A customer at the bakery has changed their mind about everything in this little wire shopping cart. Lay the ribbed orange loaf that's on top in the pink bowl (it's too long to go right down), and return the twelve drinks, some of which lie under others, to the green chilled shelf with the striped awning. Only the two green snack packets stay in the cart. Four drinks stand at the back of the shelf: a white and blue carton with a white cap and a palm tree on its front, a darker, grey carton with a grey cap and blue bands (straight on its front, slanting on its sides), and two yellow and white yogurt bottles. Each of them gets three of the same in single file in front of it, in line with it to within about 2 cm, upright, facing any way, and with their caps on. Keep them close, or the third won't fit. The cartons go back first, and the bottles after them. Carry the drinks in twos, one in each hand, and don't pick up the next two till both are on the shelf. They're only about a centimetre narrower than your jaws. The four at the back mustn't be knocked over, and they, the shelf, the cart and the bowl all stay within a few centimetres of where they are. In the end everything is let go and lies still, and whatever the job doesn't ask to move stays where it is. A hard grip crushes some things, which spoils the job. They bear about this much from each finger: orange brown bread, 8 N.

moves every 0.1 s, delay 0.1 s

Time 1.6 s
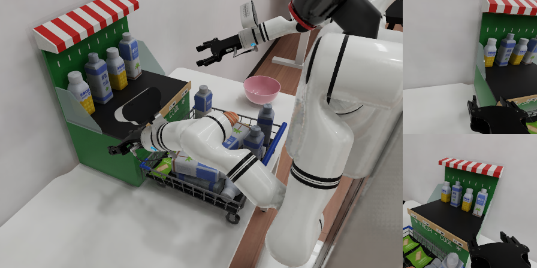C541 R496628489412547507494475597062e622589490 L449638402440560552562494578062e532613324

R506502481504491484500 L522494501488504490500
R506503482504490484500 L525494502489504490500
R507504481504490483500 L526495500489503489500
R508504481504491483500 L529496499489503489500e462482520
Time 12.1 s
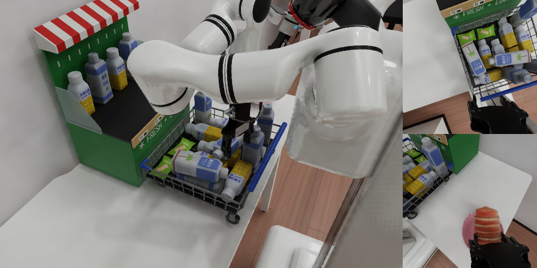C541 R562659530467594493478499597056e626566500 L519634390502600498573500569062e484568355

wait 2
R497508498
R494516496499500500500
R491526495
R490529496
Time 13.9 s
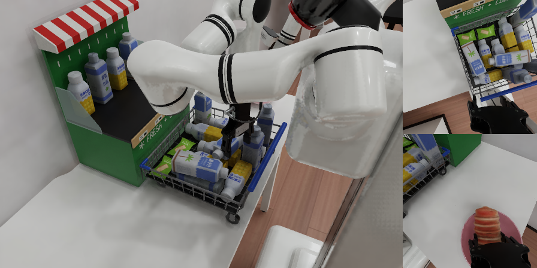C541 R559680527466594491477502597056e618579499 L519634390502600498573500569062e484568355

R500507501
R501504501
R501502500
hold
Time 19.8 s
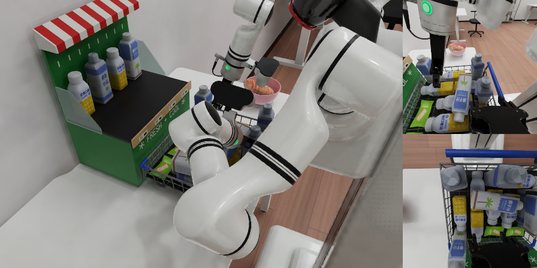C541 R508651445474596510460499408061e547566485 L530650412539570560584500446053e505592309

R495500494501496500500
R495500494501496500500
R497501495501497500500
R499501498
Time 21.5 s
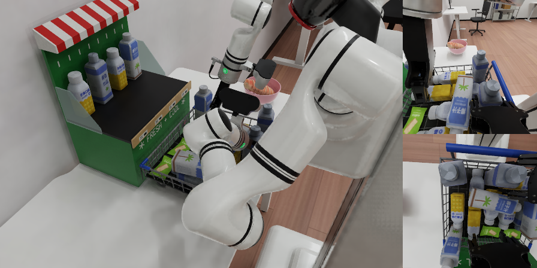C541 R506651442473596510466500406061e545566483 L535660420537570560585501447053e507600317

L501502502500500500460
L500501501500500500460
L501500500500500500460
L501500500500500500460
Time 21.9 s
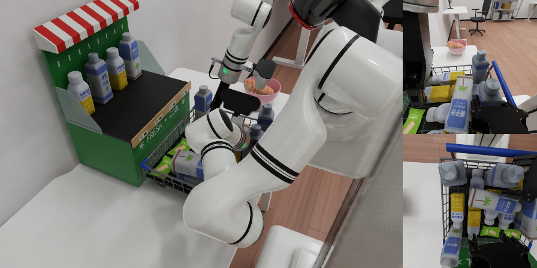C541 R506651442473596510466500406061e545566483 L535661421537570561585501447046e508601317

L500500500500500500460
L500495499
L500490499
L500484501
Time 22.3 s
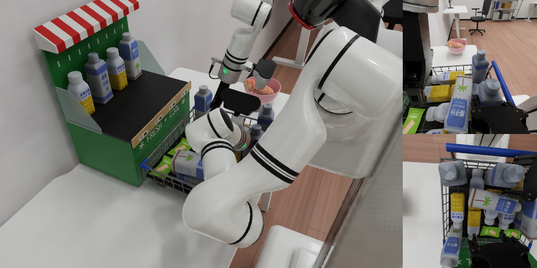C541 R506651442473596510466500406061e545566483 L536659420538571560585500447046e507600317

L500481502
L500476502
L500471501
L500469502
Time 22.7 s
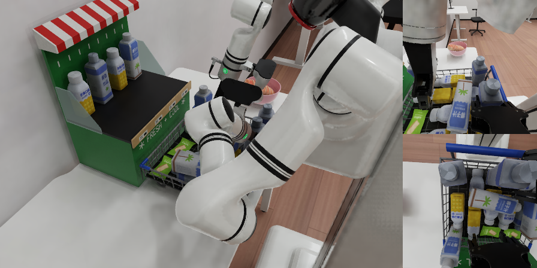C541 R506651442473596510466500406061e545566483 L535651421537571560585500447046e504598318

L500470501
L500482501
L501493501
hold
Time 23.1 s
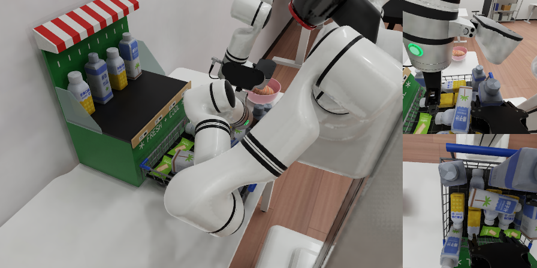C541 R506651442473596510466500406061e545566483 L535644421537571560585500447046e500595319

L500498501
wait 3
L498494498498498500490
L496490496495496499490
L492485493492493498490
L489481491489491498490
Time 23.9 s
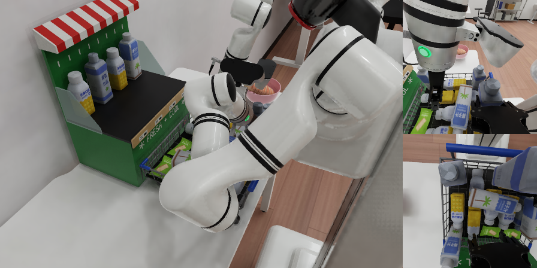C541 R506651442473596510466500406061e545566483 L534640419535574557588494454046e497591321

L483479493488489499490
L478478495488488500490
L471481498490486502490
L467483501491485502490
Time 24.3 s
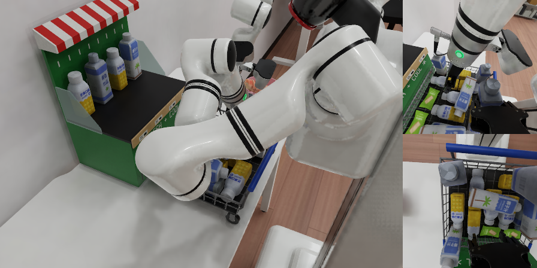C541 R506651442473596510466500406061e545566483 L526632417527583549595485474046e489582328

L464486504492485503490
L463488506493486504490
L473492505496490503490
L473493506497490503490
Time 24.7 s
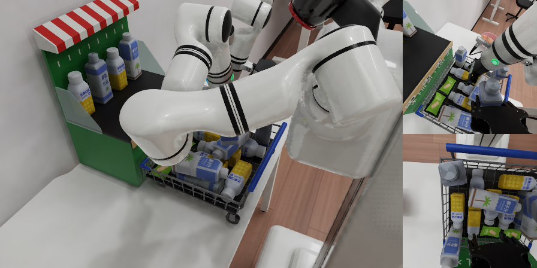C541 R506651442473596510466500406061e545566483 L513627418515588545599487494046e484573334

L467493507497487504490
L467493508498488504490
R499500495 L468494508499489504490
R498500490 L465494509499487504490
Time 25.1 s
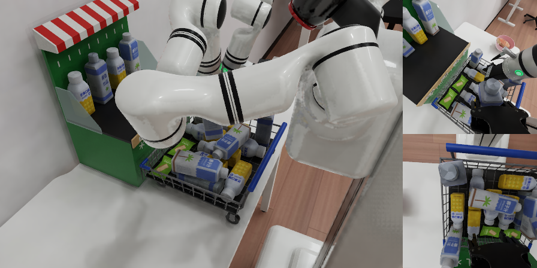C541 R506651442473596510466500406061e545566482 L501624421503590544599491511046e482568338

R498500490 L465494509499488505490e497485509
R497500488 L466495509500488505490e497487508
R497500485 L464494511501488505490
R497500483 L464494511501488505490
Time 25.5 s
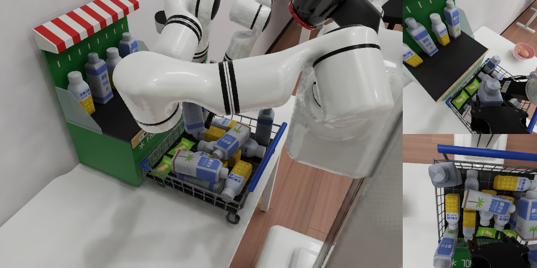C541 R505651436473596510466500406061e542567477 L487622425490590543596497529046e481564341

R496500482 L465495511502488505490
R495500479500500499500 L465496512503488505490
R496500478 L466496512503488505490
R496500477 L465497513504489506490
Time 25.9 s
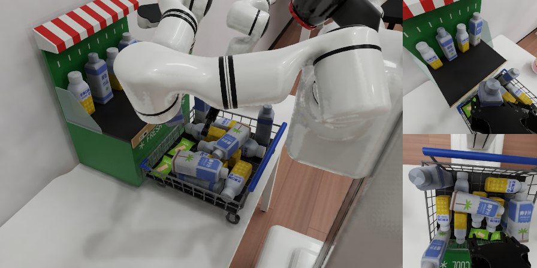C541 R503651428474596510466500406061e538567469 L473620430476587543589502545046e481564344

R496501476 L465498513505489506490
R496501475501501499500 L466499512505489505490
R497500476 L466500513505490505490
R497499476 L465501515506490505490
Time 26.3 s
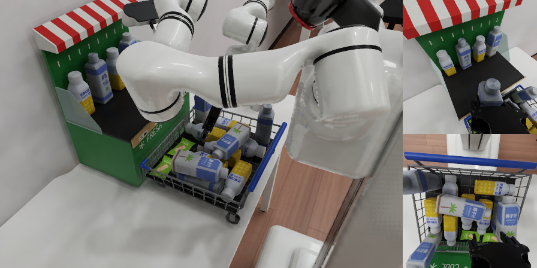C541 R501652418474596511465501406061e535567459 L459620435463581545581504559046e482566347

R497500477 L466502514506490505490
R499500479 L468503513506491505490
R500499483 L472504511506493505490
R500499486e497492488 L477504509505494504490
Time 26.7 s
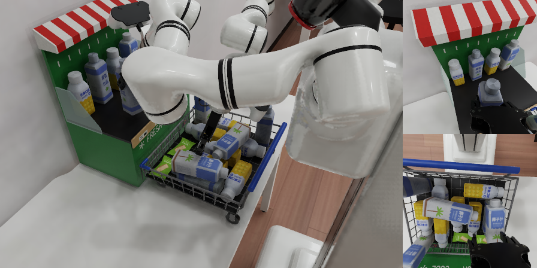C541 R500652409474596511465502406061e533567451 L447620441452574547573503569046e483569350

R500499489e498490490 L481504506504495503490
R499499492 L486502504503496502490
R500500494500500501500 L488502503502497502490
R502500493 L489501503502497502490
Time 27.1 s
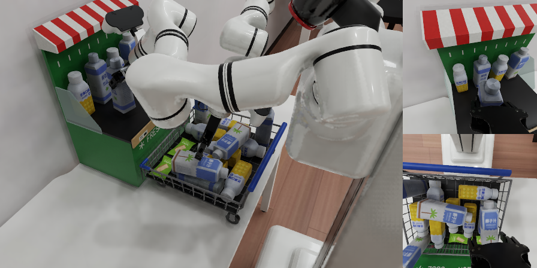C541 R499651406474596511464501407061e532565447 L441622444448571548569501573046e484572351

R502499493 L490501503502498502490
R501499494 L491501502501498502490
R501499495e499491496 L491501501501498502490
R501499495e498489496 L491501502502498502490
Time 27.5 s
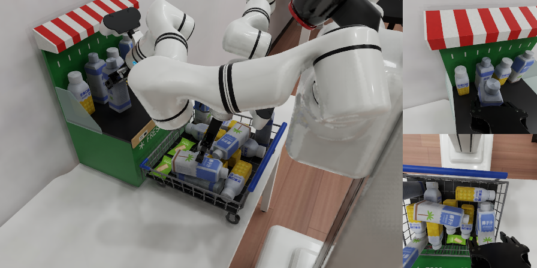C541 R500651403474596511465501406061e532564445 L438622445445569548566501575046e484573352

R499498496500500501500 L491500503502498501490
L494501500
L497499500
L498498501
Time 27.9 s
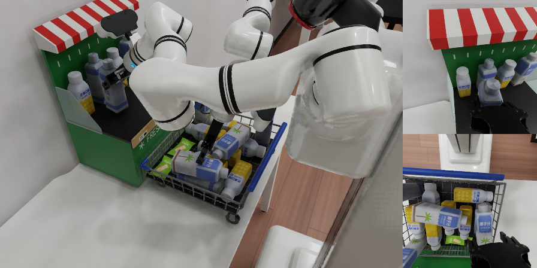C541 R500651402473596511465501406061e532562443 L436623445444568548565500576046e484574352

L498498501
L498498501
L499498500
hold
hold
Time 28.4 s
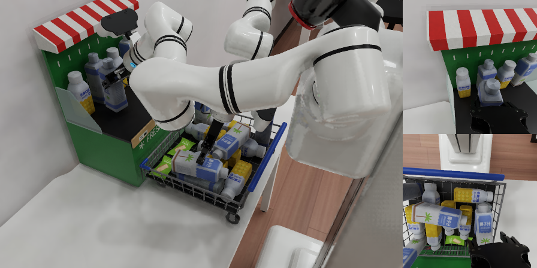C541 R500651402473596511465501406061e532562443 L436622446444568548565500576046e484574352

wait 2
R497507501
R494514502500500501500
R495518503
R496519502
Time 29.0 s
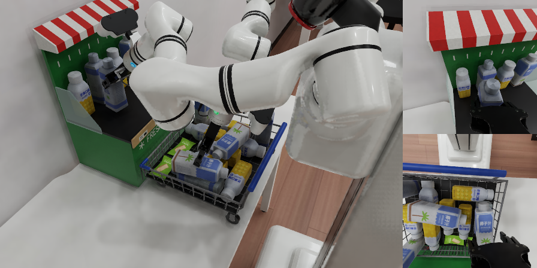C541 R498655403472595511465500406061e532564443 L436622446444567548565500576046e484574352

R496519502
R497518502e500501495
R497518502e500500495
R495516502
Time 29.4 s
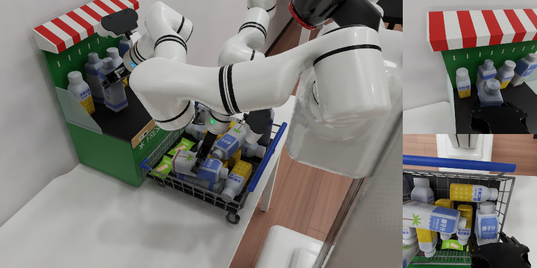C541 R496662403472595511465500406061e533566442 L436622446444567548565500576046e484574352

R497512502
R500509501
R500505500500500500460
R501503499500500500460e500497497
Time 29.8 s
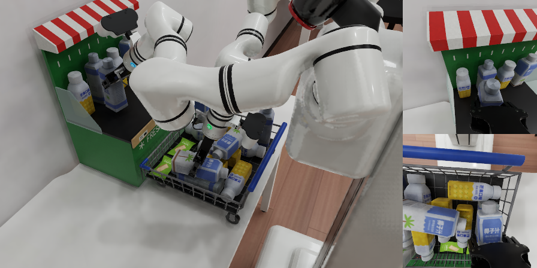C541 R495666404472595511465500406049e533567442 L436622446444567548565500576046e484574352

R501501500500500500460e499496497
R501501500500500500460
R501501500500500500460
R501496500
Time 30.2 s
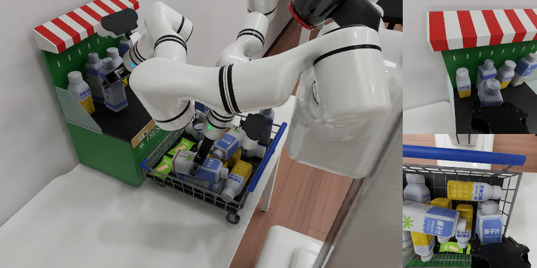C541 R495666404471595511465500406048e533566441 L436622446444567548565500576046e484574352

R501491500
R500485500
R499482500
R499479500
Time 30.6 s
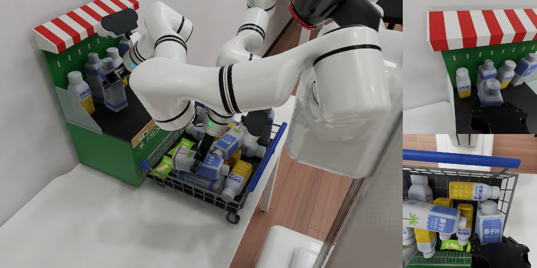C541 R495661404472595511465500406048e532563442 L436622446444567548565500576046e484574352

R499476500
R499484500e499484499
R499494500e499491498
hold
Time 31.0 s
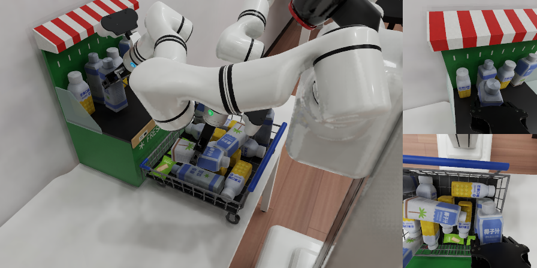C541 R495655404472595511465500406048e532559442 L436622446444567548565500576046e484574352

hold
hold
R497497503502497500490
R495495506503494500490
R492491511506490501490
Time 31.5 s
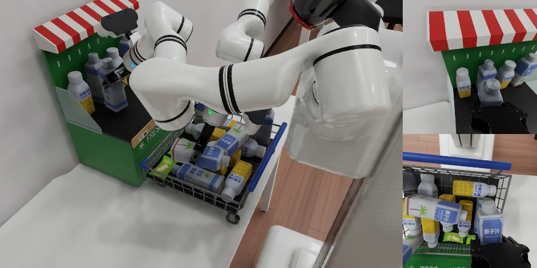C541 R494654404471595511469502405048e532557443 L436622446444567548565500576046e484574352

R490488514508487501490
R488487516509485501490
R488487517509484501490
R489487519510484501490
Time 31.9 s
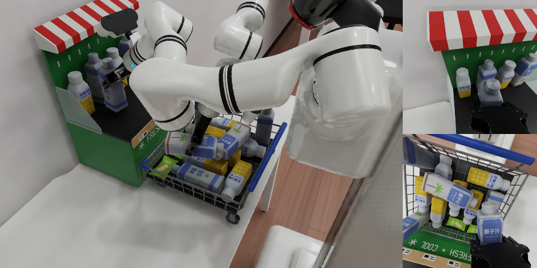C541 R490649411467593516492514401048e532554444 L436622446444567548565500576046e484574352

R488487519510485501490
R488487519511485501490
R488487519511485501490
R489487519512485501490 L502499503500497500490
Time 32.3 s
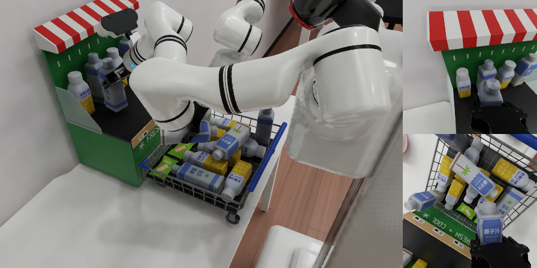C541 R486644418462590521515529405048e532549446 L436622446444567548565500576046e485574354

R489487519512485501490 L504498505500494500490
R490488519512485500490 L509497511500491501490
R490488520512485500490 L511497513500488501490
R490488520513486500490 L508501516499489500490
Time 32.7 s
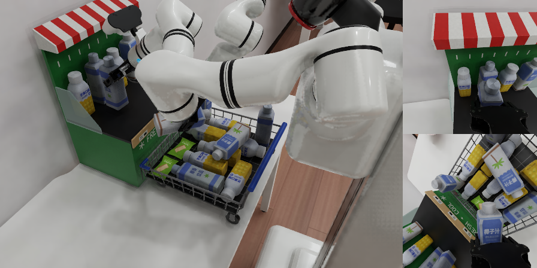C541 R482640426457586527535544417048e532546447 L438621448437567540553499585046e487573362

R491488519513486500490 L502504517499489500490
R492488519513486500490 L490507514499493501490
R492488520514486500490e500500509 L484509512
R492488520514486500490e500503509 L486511506
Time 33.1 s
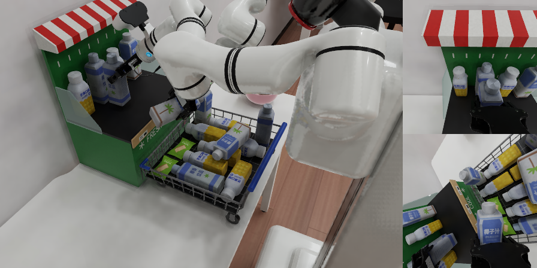C541 R478635433451580534552558437048e533543449 L435624454433567533545500590046e492573372

R494490520513487500490 L493511504
R494490520514487499490 L499507503
R494490520515487499490 L500502501
R493489519514487500490e500505509
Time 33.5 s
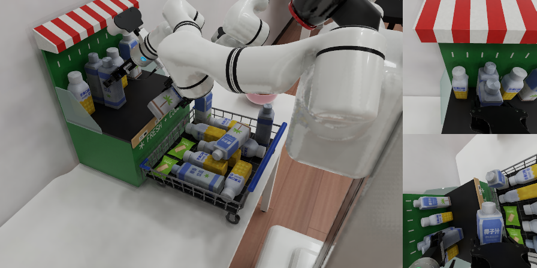C541 R476631441445574538563567461048e533543452 L433626454433567533544500590046e493573374

R494490519515487499490e500508513
R496491520515489499490
R497492518514489499490
R497491520515488499490
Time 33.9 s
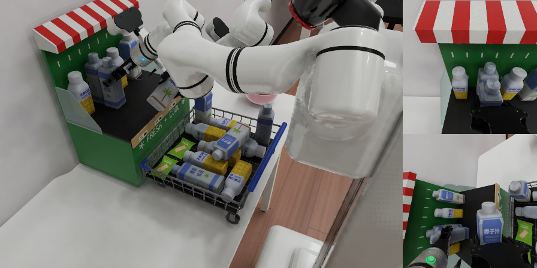C541 R474628448439567542570570488048e533544455 L433626455433567533544500590046e493573374

R496490519516488499490e501509513
R496491518516488499490e501513515
R498494518515490498490
R499495517515489498490
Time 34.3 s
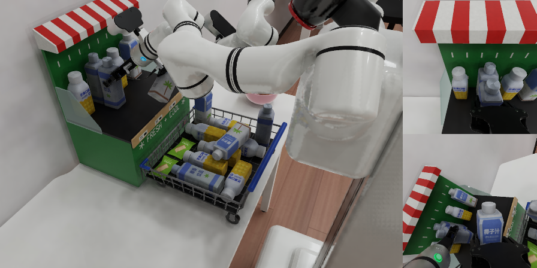C541 R473625455434560545572567517048e534546459 L433626455433567533544500590046e493573374

R497492518516489499490e502507512
R498493518516489498490e502511515
R499494519516490498490
R499494519516490498490
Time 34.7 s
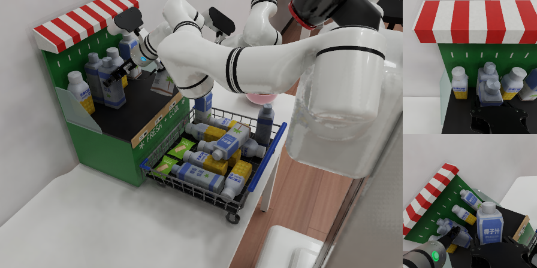C541 R472623462428551546569558543049e535548464 L433626455433567533544500590046e493573374

R498494519516490498490e504510515
R497495518517490498490e507520523
R498496519516492499490
R497497519516491498490
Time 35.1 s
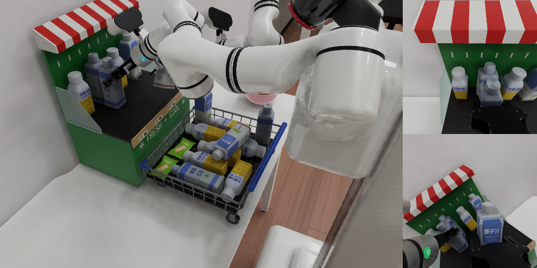C541 R471621468422543546562542566049e537553471 L433626455433567533544500590046e493573374

R495497520516491498490e515522529
R494498523516492498490e517523529
R492500523515493498490
R486502524515493498490
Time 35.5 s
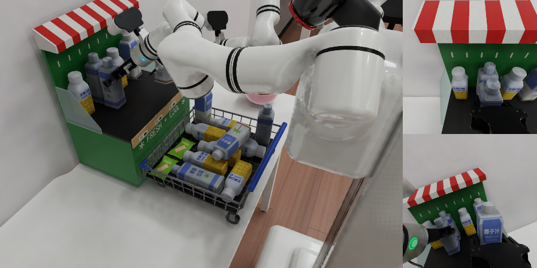C541 R469621476418536544553521582049e543561481 L433626455433567533544500590046e493573374

R482504526517492498490e520517522
R478507526513494499490e516516516
R476509524507498499490
R476506518506498500490
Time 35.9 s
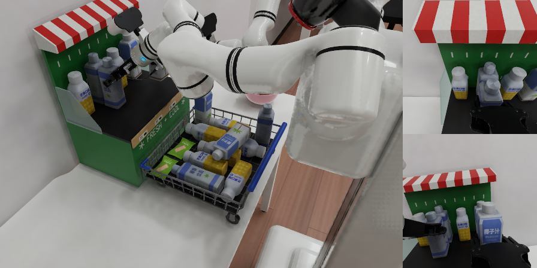C541 R460625485415532542546504589049e549566487 L433626455433567533544500590046e493573374

R484502511505498500490e506512504
R488504507e508515504
R487504507
R487503507
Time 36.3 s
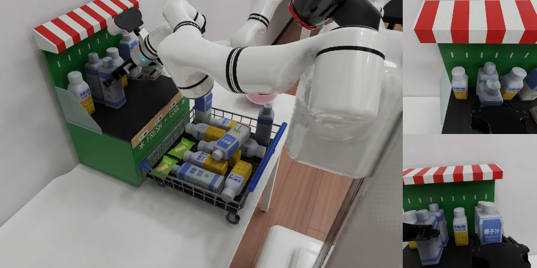C541 R454628489415531542544500590048e551569488 L433626455433567533544500590046e493573374

R489501505e505514500
R491500503e508516502
R495500503
R497502502
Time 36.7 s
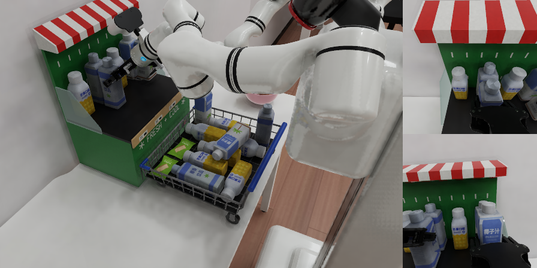C541 R451629491415531542544500590048e552574488 L433626455433567533544500590046e493573374

R496503501
R496505501e509519499
R497504501e511522500
R499503502
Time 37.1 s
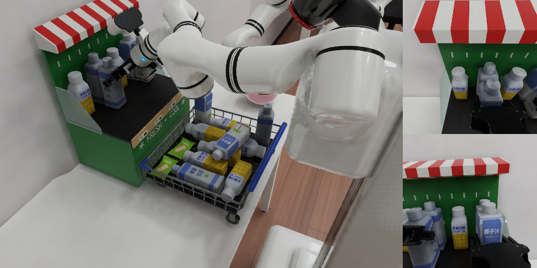C541 R450631491414531542544499590048e554577487 L433626455433567533544500590046e493573374

hold
R499497500
R499498500
R499498500
